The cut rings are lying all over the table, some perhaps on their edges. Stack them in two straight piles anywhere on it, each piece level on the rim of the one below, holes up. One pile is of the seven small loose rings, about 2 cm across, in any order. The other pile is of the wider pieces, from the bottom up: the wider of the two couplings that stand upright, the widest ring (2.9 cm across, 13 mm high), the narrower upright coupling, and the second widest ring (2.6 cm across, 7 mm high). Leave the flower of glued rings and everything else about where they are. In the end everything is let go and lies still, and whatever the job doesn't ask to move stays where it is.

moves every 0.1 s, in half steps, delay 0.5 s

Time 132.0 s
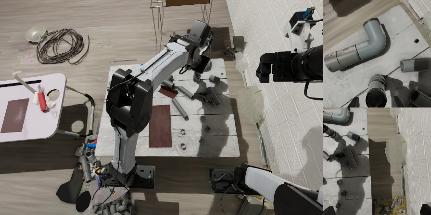C565 R567600317501589545600501494094 L524649363528587540582500443039

L502478499
L502478501
L502478501
L502478501
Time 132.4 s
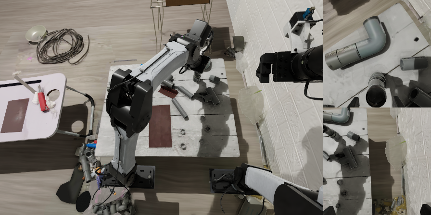C565 R567600317501589545600501494094 L523648363527588539582500443039

L502478501
L502478501
L500480500
L499486498
L499490498
L499490498
L500490500
L500490500
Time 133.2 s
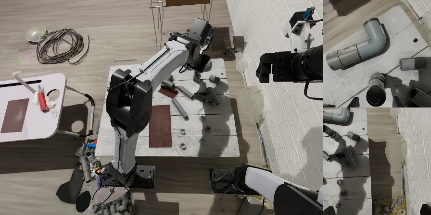C565 R567600317501589545600501494094 L523647363528588539582500443039

L500490500
L500490500
L500490500
L500490500
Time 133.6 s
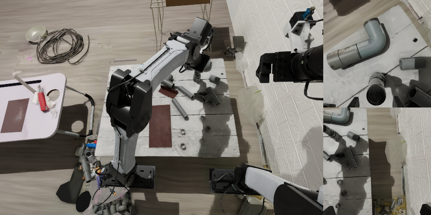C565 R567600317501589545600501494094 L523647363527588539582500443039

L500490500
L500490500
L500476500501498498500
L498460501
L472440496501492498500
L443430491502486499500
L416454482500482500500
L401476480500480500500
L424502480498486501500
L435524485500486500500
L440534488501488498500
